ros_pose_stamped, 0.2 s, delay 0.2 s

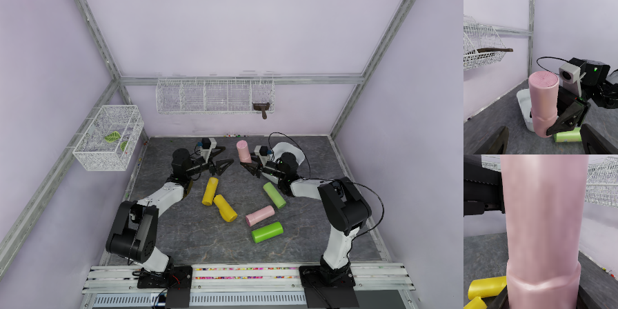R 411 -4 213, 40 92 2, 91 -40 7, 43. L 383 73 279, 42 -91 2, -90 -42 9, 73. Camera -118 58 896, 63 -1 -78, -1 -100 0
right_pose: {position: {x: 0.4113, y: -0.0037, z: 0.2132}, orientation: {x: -0.574, y: -0.404, z: -0.608, w: 0.371}}
right_gripper: {position: 0.0433}
left_pose: {position: {x: 0.3834, y: 0.0730, z: 0.2786}, orientation: {x: 0.605, y: -0.349, z: 0.586, w: 0.412}}
left_gripper: {position: 0.0733}

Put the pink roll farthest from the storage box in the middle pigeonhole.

right_gripper: {position: 0.0000}
left_pose: {position: {x: 0.3968, y: 0.0420, z: 0.2797}, orientation: {x: 0.606, y: -0.345, z: 0.584, w: 0.416}}
left_gripper: {position: 0.0722}
